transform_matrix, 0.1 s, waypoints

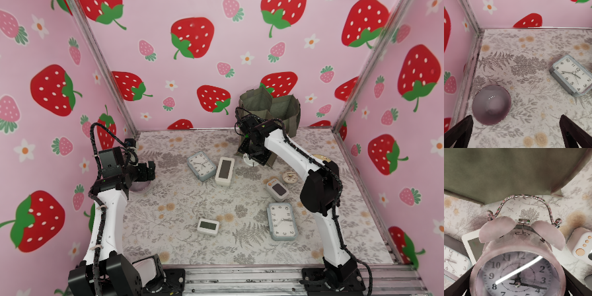R 439 -62 152, 34 0 -94, -52 -83 -19, 78. L 339 377 229, 76 0 -65, 0 -100 0, 95. Camera -135 56 886, 65 2 -76, 0 -100 -2
right matrix: 0.784 -0.521 0.337 0.439 -0.554 -0.832 0.003 -0.062 0.279 -0.189 -0.942 0.152; gripper: 0.078
left matrix: 0.652 0.000 0.758 0.339 0.001 -1.000 -0.001 0.377 0.758 0.001 -0.652 0.229; gripper: 0.095

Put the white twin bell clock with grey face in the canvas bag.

right matrix: 0.780 -0.413 0.470 0.455 -0.515 -0.851 0.107 -0.063 0.356 -0.326 -0.876 0.232; gripper: 0.037
left matrix: 0.648 0.001 0.761 0.339 0.004 -1.000 -0.002 0.377 0.761 0.005 -0.648 0.229
